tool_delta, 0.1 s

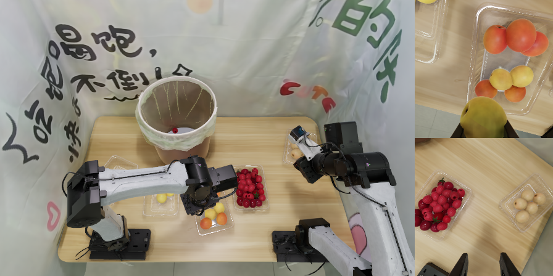R 292 654 337, -17 86 48, 83 -14 55, 34. L -14 773 238, 1 100 -1, 92 -1 39, 34. Camera 898, 1 84 54, 100 -1 0

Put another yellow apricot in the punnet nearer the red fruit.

R500500500500500500501 L532462496502500471495
